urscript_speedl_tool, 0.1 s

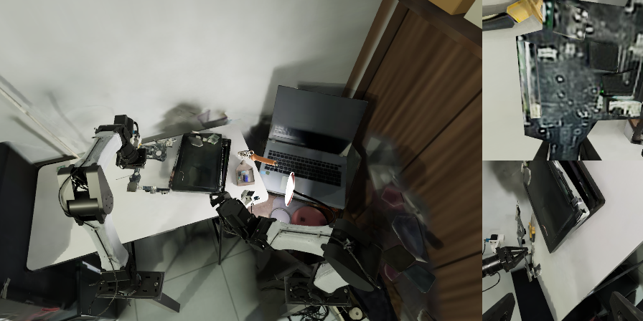R -69 826 384, -55 52 66, 34 86 -39, 91. L -390 859 564, -1 99 15, 100 0 8, 26. Camera 948, 1 82 57, 100 -1 0

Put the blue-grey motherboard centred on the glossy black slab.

speedl(in_tool([0.000, 0.000, 0.000, 0.00, 0.00, 0.00]), a=5) # right
rq_move(11) # right
speedl(in_tool([-0.002, 0.003, 0.009, -0.02, -0.01, 0.03]), a=5) # left
rq_move(235) # left
